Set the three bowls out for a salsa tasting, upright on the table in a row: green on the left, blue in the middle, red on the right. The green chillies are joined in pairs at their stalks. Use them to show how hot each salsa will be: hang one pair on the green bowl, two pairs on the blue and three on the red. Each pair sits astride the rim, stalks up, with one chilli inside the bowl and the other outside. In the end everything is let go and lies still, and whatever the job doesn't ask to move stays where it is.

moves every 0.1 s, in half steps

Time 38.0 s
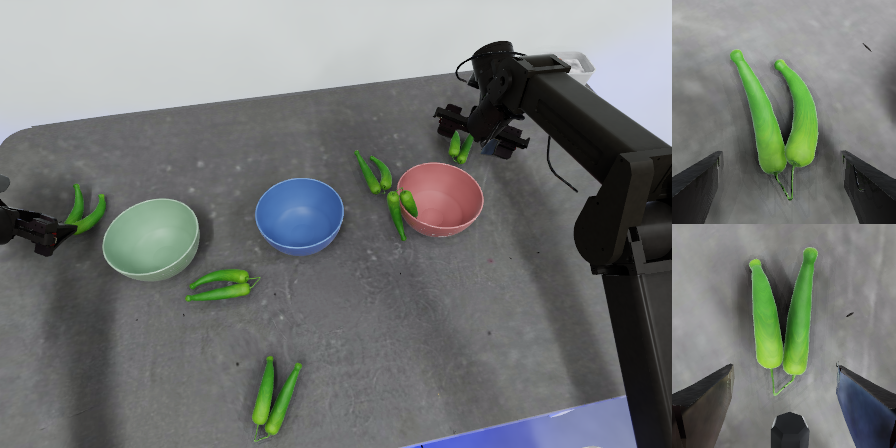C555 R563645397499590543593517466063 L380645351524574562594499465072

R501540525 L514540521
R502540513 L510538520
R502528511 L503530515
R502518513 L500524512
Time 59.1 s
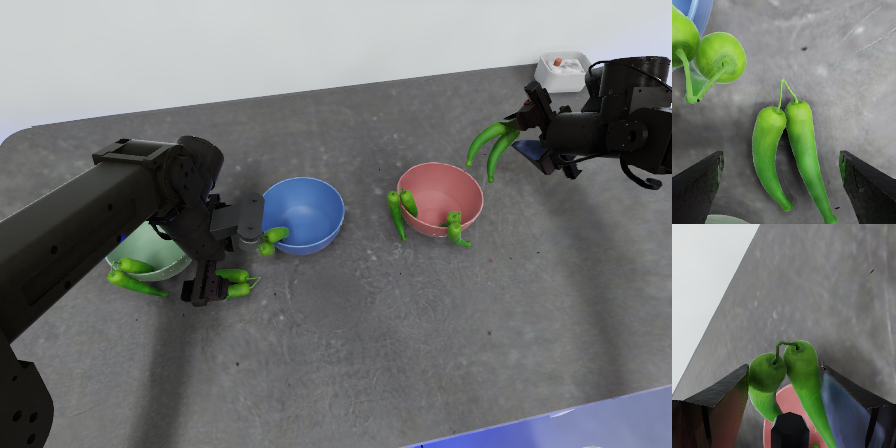C555 R568615374458558570562574476044 L458642325511599507502507400071

R485492501546446474490 L504500501
R489504502539454479490 L504500501
R493500503525472487490
R497490504518486493465
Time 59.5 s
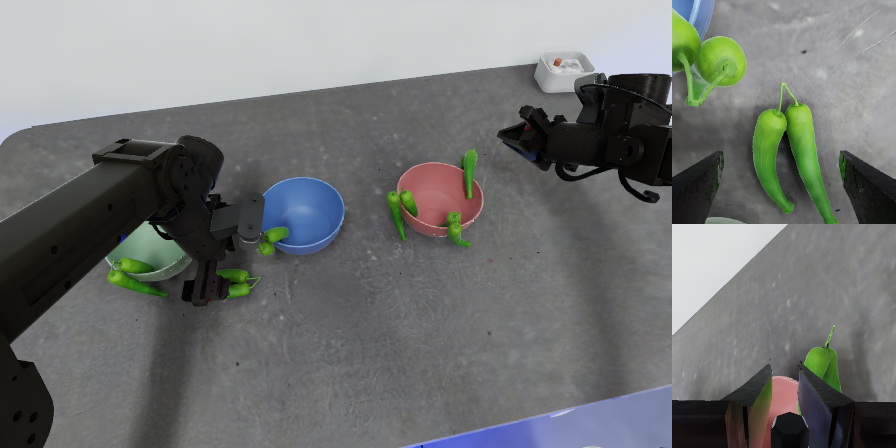C555 R567618374448552568572569503008 L459642325512599507501507400071

R497484504513494496484
R499486504508496500500
R500500500500500500500
hold
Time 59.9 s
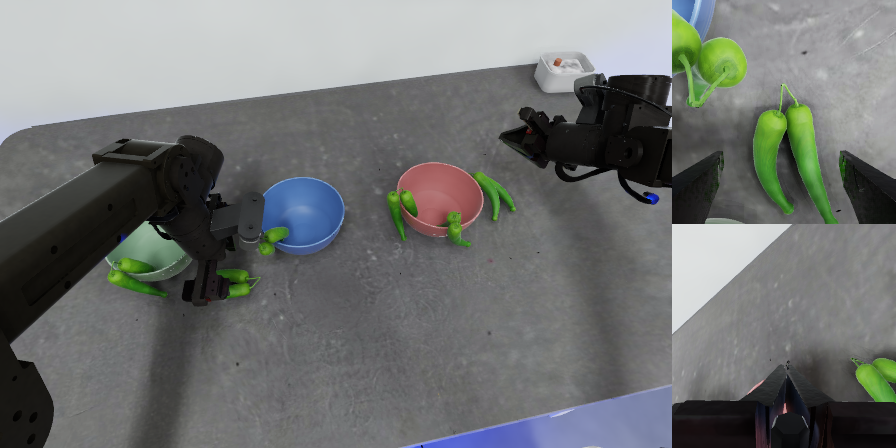C555 R567618373447551568572569504000 L459642325512599507501507400071

hold
hold
R500496502
hold
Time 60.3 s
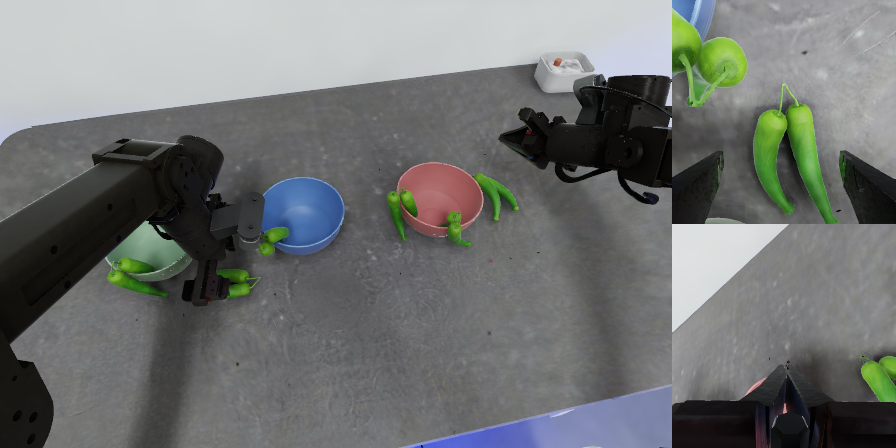C555 R567618373447552567572569504000 L459642325512599507501507400071

R510510490493494482514 L506520499
R521522478482486466510 L510540500500504500500
R536562460473476452527 L512548500
R545598448468470447520 L510544502
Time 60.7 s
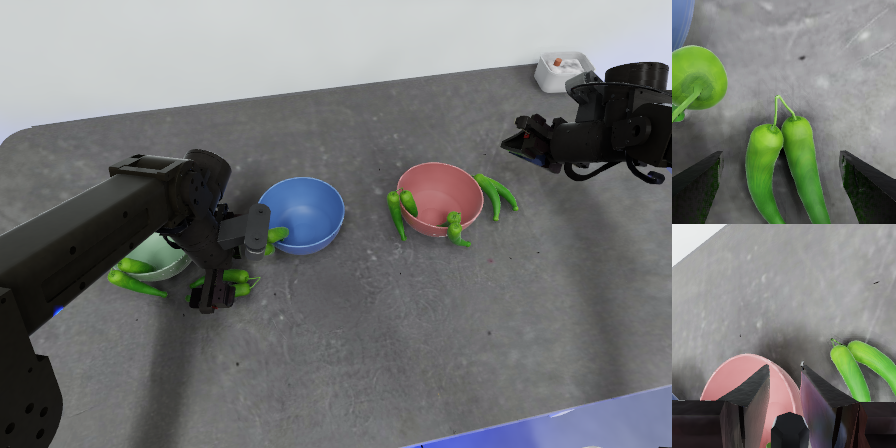C555 R571624370454569556585553505023 L460648325512599507500507400071

R543606447467468453512 L505534503
R533588458471468462500 L504526503
R517562475479472473500 L504516501500500500496
R509550484483474480500 L502506500
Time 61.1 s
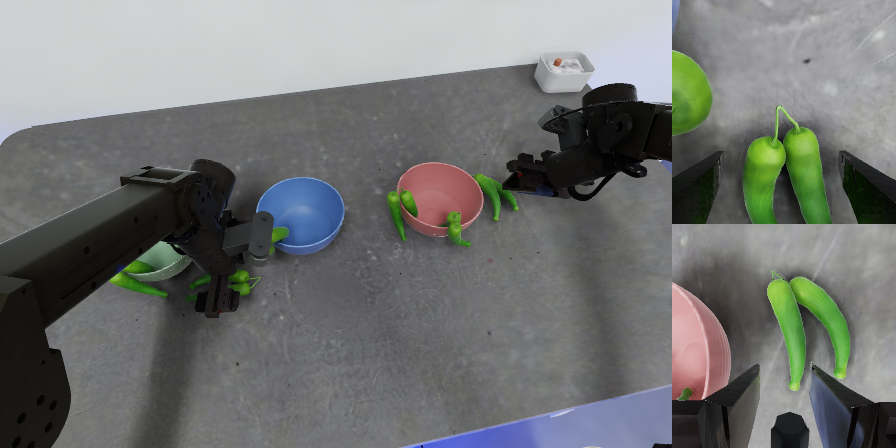C555 R576640363463586535593534512030 L461652325512599507500508400069

R502526490492484490500 L502502498500500500460
R499510494497492495500 L502502498500500500460
L502502498500500500460
L502502498500500500460
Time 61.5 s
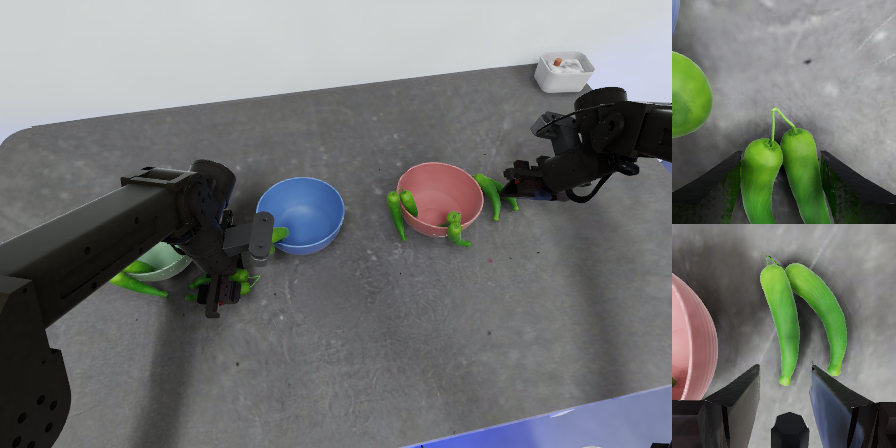C555 R577642363465588532594532516030 L461652325512599508500508400046

L502490498498500500460
L502478498498500500460
L504460489509496494490
L504450478518492489490
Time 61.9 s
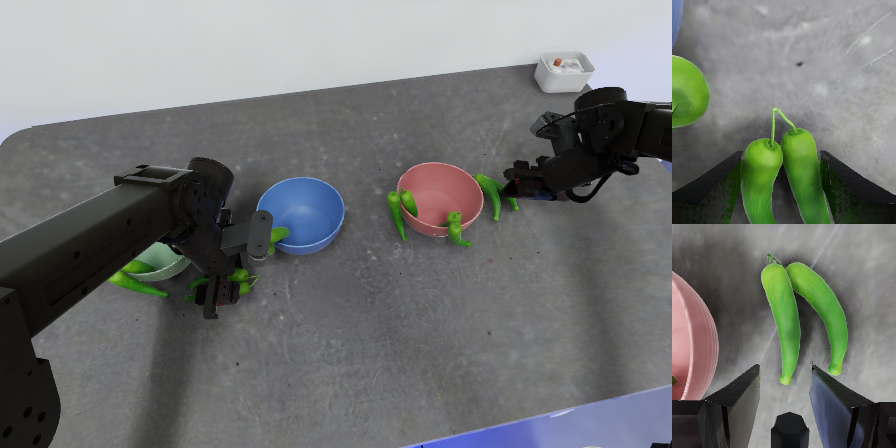C555 R577642362465588531593532516030 L461648323514599510500510400046

L522430470537486479490
L538422465549482471490
L567410479556480464490
L584406498560478463490
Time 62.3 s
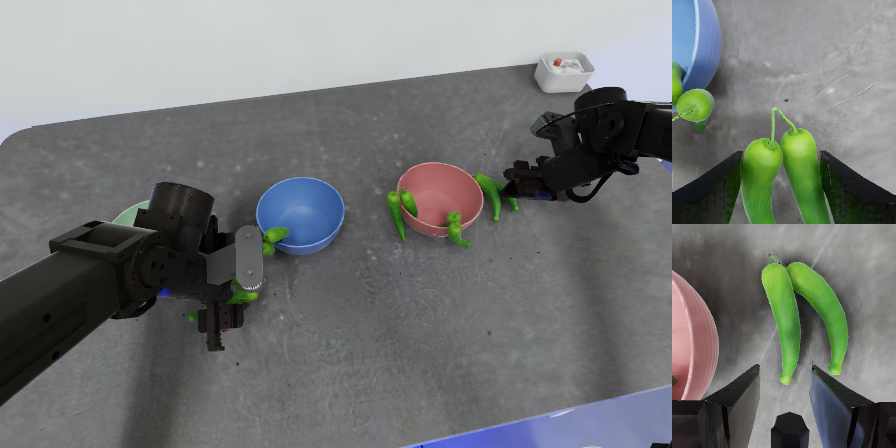C555 R577642362465588531593532516030 L469635315528588538514536408046

L599408526563478461490
L603410545561476461490
L602416571558474465490
L600420583554474466490
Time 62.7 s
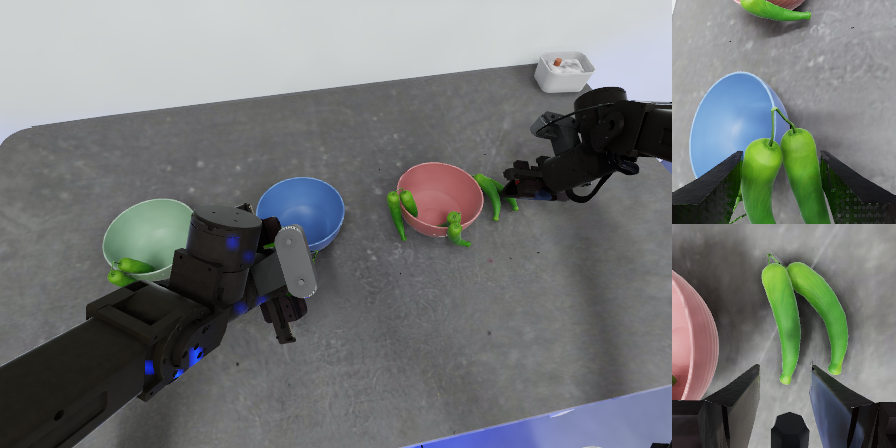C555 R577642362465588531593532516030 L490622322538562568533560427046

L596430594551476467490
L592434602551478467490
L575446596547480470490
L561458585540480471490
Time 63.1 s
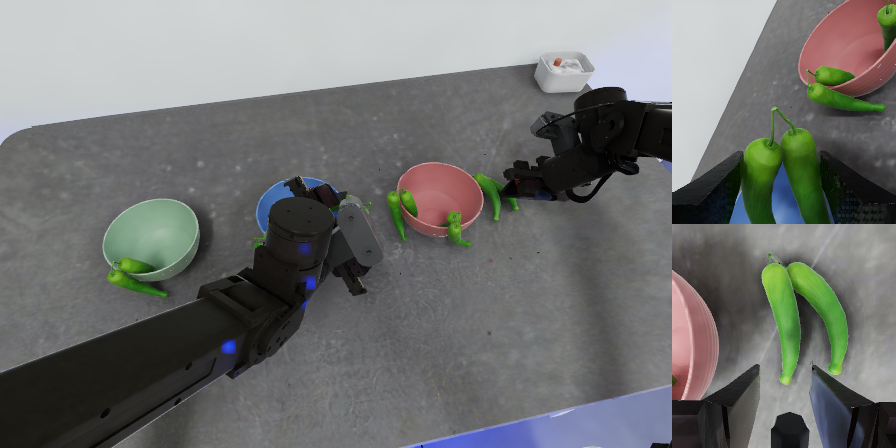C555 R577642362465588531593532516030 L508616338539536585549570448046

L537476562533484476490
L522488543529486479490
L507486526519490487490
L499478514512492492490
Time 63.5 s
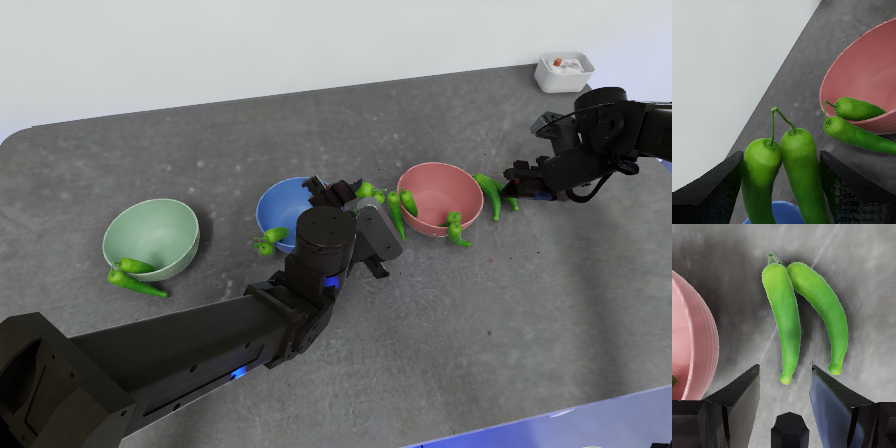C555 R577642362465588531593532516030 L512617344537522590557571459046

L496474509507494493490
L495482507505494495490
L495484507505496495490
L495484507505496495490
